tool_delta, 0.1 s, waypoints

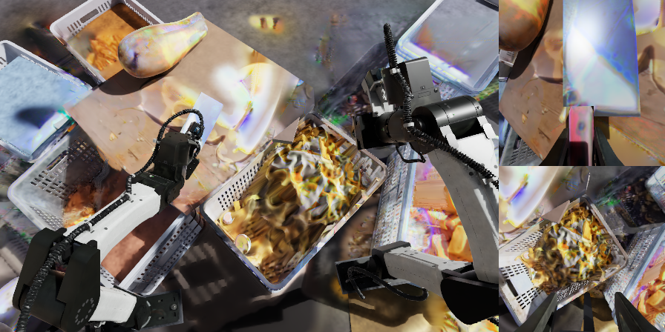R 236 596 334, -9 89 45, 98 1 19, 55. L -221 760 378, -14 65 75, 80 52 -30, 24. Camera 1227, -3 92 39, 100 3 0

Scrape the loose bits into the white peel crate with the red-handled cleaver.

R500500499500500500501 L487512538459492470476
